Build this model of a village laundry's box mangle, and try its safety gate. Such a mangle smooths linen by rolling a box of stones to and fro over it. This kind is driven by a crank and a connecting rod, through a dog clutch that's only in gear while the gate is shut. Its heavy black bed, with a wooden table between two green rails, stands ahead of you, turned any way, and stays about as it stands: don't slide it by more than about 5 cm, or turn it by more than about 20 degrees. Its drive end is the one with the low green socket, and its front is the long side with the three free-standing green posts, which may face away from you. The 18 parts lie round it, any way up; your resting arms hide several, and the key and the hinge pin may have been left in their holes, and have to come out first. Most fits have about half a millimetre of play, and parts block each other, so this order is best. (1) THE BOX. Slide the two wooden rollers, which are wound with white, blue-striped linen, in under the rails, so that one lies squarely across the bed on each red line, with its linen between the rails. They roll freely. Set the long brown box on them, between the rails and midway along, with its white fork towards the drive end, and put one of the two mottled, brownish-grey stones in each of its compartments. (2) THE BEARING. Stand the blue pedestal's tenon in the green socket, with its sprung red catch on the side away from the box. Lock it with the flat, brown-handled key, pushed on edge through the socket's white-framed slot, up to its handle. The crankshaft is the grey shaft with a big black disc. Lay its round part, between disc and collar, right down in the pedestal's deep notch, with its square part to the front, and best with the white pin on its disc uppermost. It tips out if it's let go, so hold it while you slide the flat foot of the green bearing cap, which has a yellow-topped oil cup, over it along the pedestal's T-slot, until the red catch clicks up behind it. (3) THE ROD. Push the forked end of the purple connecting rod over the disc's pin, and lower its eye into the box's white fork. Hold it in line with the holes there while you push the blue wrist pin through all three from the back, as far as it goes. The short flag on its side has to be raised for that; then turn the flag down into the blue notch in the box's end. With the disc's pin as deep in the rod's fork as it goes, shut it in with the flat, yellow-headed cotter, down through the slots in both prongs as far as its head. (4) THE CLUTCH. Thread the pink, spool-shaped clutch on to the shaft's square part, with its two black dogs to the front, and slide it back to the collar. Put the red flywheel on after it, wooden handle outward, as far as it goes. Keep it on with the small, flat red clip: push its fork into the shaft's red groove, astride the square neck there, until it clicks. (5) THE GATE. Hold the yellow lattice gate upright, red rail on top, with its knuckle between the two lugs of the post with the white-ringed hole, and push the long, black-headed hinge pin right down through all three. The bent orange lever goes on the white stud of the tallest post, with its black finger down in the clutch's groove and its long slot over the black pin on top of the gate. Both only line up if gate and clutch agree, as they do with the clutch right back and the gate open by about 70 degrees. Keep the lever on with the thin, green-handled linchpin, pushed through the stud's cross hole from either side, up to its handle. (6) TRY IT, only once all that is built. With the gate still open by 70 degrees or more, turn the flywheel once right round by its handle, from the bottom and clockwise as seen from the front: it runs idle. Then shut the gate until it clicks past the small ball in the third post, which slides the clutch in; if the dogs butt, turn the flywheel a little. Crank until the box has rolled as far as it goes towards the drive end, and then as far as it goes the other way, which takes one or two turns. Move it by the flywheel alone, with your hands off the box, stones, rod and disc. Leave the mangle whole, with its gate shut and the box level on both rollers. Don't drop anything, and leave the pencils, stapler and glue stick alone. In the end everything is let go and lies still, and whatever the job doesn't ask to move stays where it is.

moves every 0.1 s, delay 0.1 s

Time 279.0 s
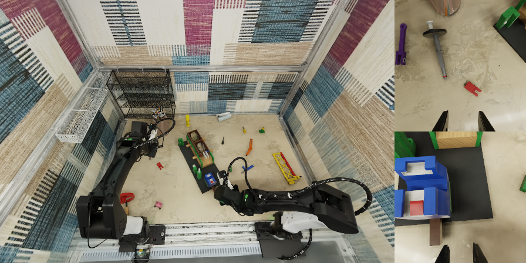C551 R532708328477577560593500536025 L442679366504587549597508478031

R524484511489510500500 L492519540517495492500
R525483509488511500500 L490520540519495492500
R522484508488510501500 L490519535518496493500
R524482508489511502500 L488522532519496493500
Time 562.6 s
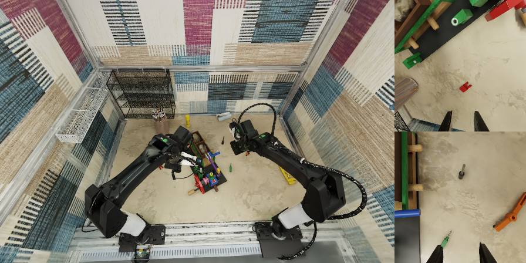C551 R547681374484584551591491542038 L473672346499595532489531406023

R456500511509498505500 L480489505504486491500
R455501510508498505500 L480489505504486491500
R454500511508498505500 L480488505504486490500
R455498511508498506500 L480488504505486490500
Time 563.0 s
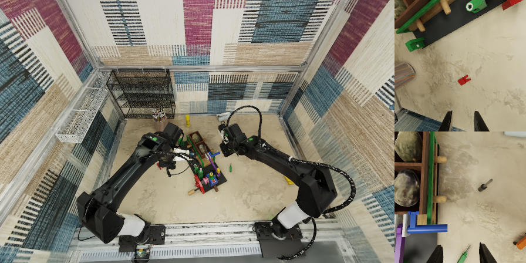C551 R534684374480582554588491546038 L466669348501594534506534406023

R453496512509498507500 L480487503505486490500
R452496512509498507500 L480487502506486490500
R452496512508499507500 L481488503506486490500
R451498510508499507500 L481489502506486491500
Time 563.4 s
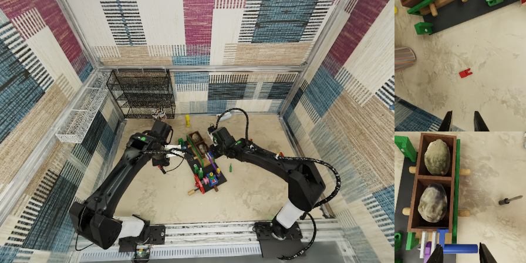C551 R520687375474579556586492550038 L459665349503593538522536409023

R452499509507499507500 L481488502506486490500
R454499508507499507500 L481488502506486491500
R453501507507499507500 L480488502507486491500
R452502506507499507500 L481487501507486491500
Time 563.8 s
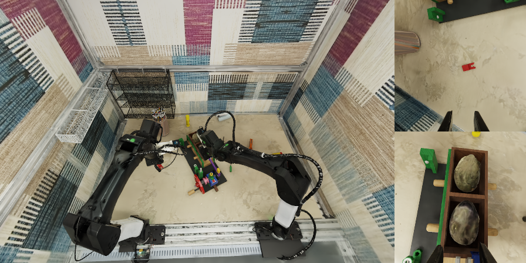C551 R508689375470576557584493553038 L453663349503591541536537414023

R453502505507499507500 L481488501507486491500
R452503502506499508500 L481487500508486491500
R453503501506499508500 L481487499508487492500
R454503500506499508500 L482488499508488492500
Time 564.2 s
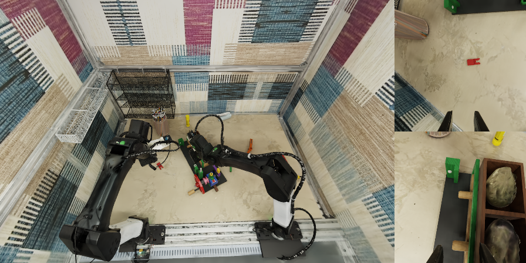C551 R493694374465573558582495557038 L446659348503589546552538424023

R453505498506499508500 L484489500508490494500
R454506495505499508500 L486491500507491495500
R455506495505500508500 L488492500506492496500
R455507493505500509500 L492494501506495497500
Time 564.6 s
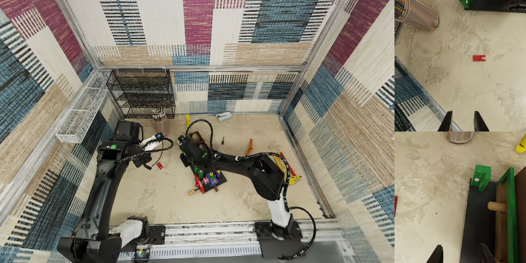C551 R480698371460570559580496560038 L441656347501587550561539431023

R455508491505499509500 L496495502505497497500
R458508491505499509500 L499496503504499498500
R458509488504499508500 L500497503504499498500
R459509487504499508500 L500497503504499499500
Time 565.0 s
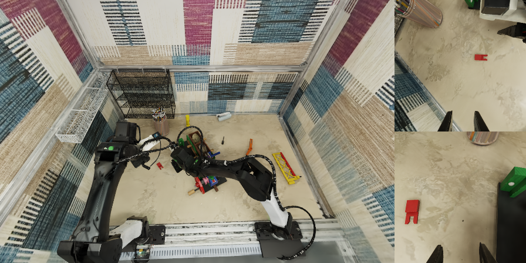C551 R470703366455568559578498562038 L440656347501586550563538433023

R461508488504500508500 L499497504504499499500
R472504493503501507500 L499497503504499499500
R477503494503501507500 L499498503503499499500
R480502496503501506500 L500498502
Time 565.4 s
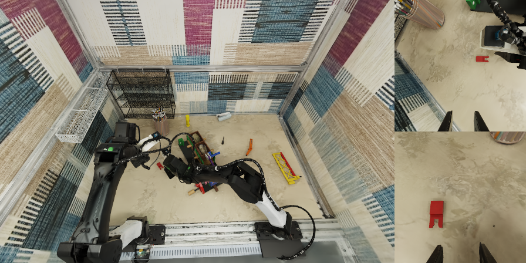C551 R460708361451565558576500565038 L440656347502585553564540434023

R479502495503501506500
R479504493502500505500
R482504493502500505500
R485503495502500504500
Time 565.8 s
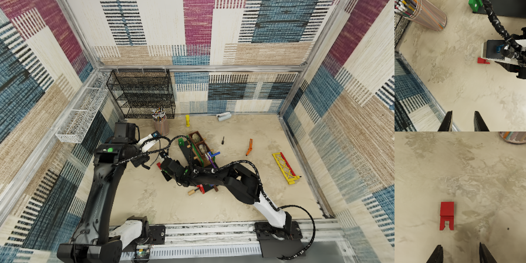C551 R457710359449564558576501565038 L440655348502584554564540435023

R487502497502501504500
R488501498502501504500
R488502497502501503500
R487502496502500503500
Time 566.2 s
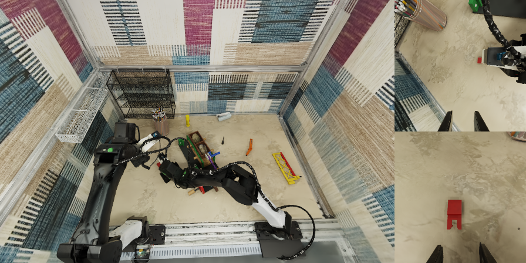C551 R455712357448563557575501566038 L440655348502584554564540435023

R489501497502500503500
R491500499502501503500
R493499501502501503500
R493499501501501503500
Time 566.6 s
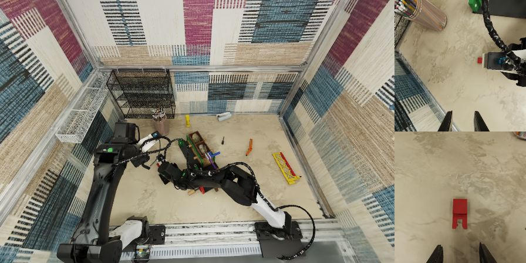C551 R453712356448563557575501567038 L440655348502584554564540435023

R493499501501501503500
R493499501501501503500
R494499501501501503500
R496499500
R498499500
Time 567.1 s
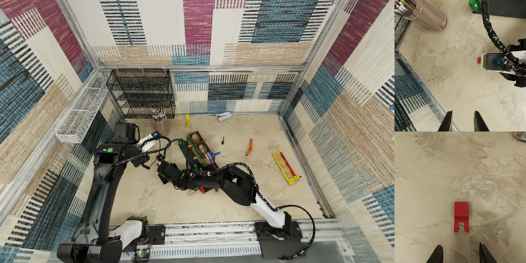C551 R452712357447562558575502566038 L440655348502584554564540435023

R499498500
hold
hold
hold
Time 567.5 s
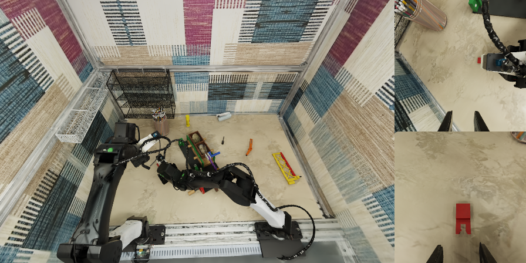C551 R452712357446561558575503566038 L440655348502584554564540435023

R498506506
R495511512500501499500
R492515516
R494517516
R499514512
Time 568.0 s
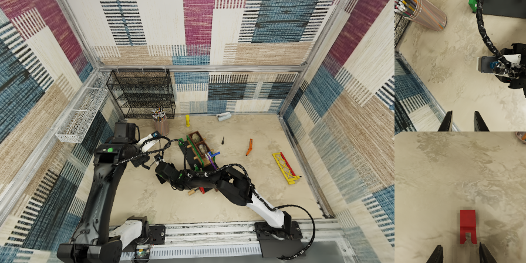C551 R448715359446560559575504566038 L440655348502584554564540435023

R501511512
R500509510
R499509509
R501511507499499497500
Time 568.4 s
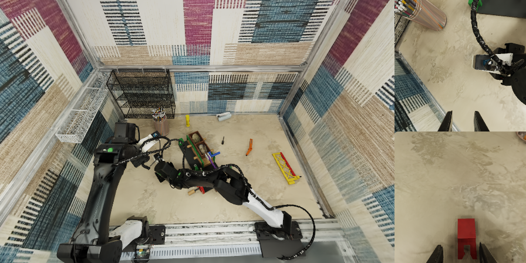C551 R446716362446559560576504565038 L440655347502584553564540435023

R502512507499499496500
R502513507499499496500
R501512508499499496500
R503510506499499496500
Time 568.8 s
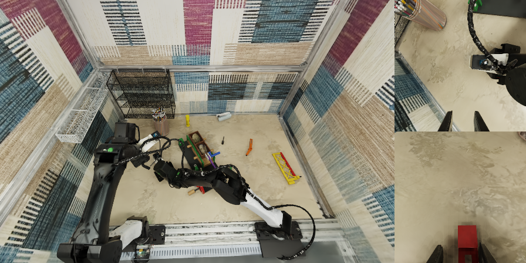C551 R444718363446559560576504564038 L440655347502585553564540435023

R504509504499499496500
R505507503499499496500
R505507502499498496500
R505507502499498496500
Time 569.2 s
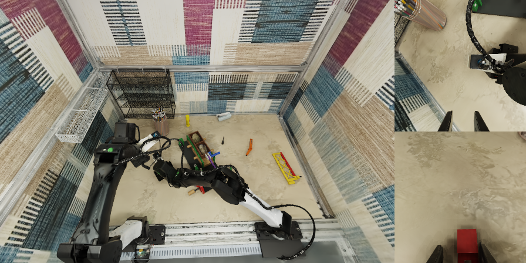C551 R444718364446559561577504564038 L440655347502585553564540435023

R506508502499498496500
R505507502498499497500
R504506501
R502504499
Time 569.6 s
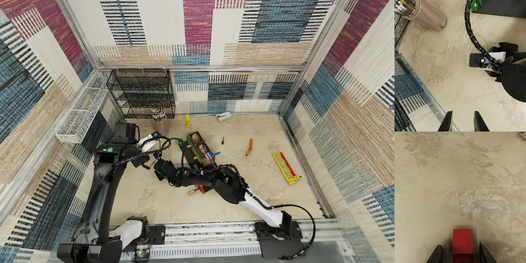C551 R445719365447560560576503565038 L440655347502585553564540435023

R500502498
R500502498
R500503498
R500502498
R500502499
R501502499
R501502500
R501502500
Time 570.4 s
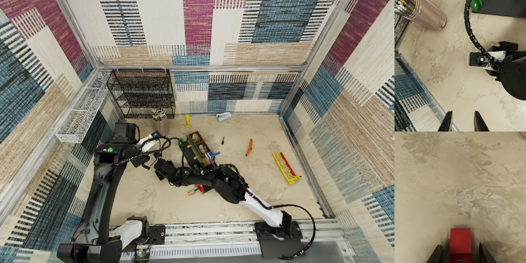C551 R446719365447561559576503565038 L440655347502585553564540435023

R501502500
R501502500
R500502499500500499476
R501502500500500499476
R500502500500500500485
R500502500500500500494
